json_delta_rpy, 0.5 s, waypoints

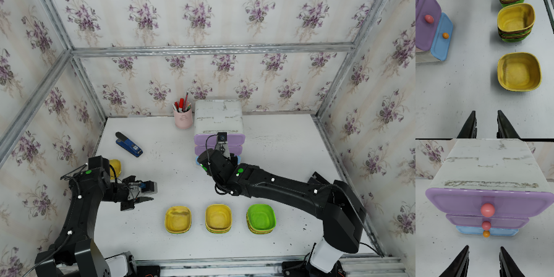R 353 -8 196, 86 1 -51, 1 -100 -1, 39. L 225 239 152, 24 -68 -69, -96 -8 -26, 26. Camera -129 51 877, 64 -2 -77, -3 -100 0

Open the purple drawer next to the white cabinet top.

{"right": {"position": {"x": 35.0, "y": 3.5, "z": -2.0}, "rotation": {"roll": -0.6, "pitch": 0.0, "yaw": 0.9}, "grip": 0.42}, "left": {"position": {"x": 0.1, "y": -0.1, "z": 0.1}, "rotation": {"roll": -0.1, "pitch": 0.0, "yaw": 0.0}, "grip": 0.29}}
